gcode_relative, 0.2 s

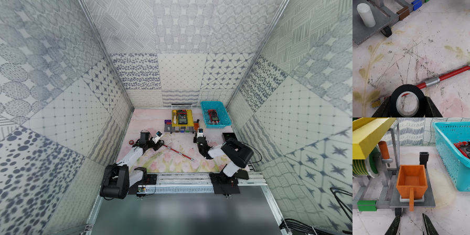R 349 -145 84, 95 0 -31, 0 -100 0, 25. L 263 186 82, 43 -61 -66, -74 -66 11, 41. Camera -113 57 887, 63 -1 -77, -1 -100 0

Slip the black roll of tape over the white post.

T1 G91 G1 X0.0 Y0.0 Z0.0 A0.0 B0.0 C0.0 S26.2
T2 G91 G1 X45.6 Y-21.6 Z13.4 A-2.6 B1.6 C9.5 S29.8
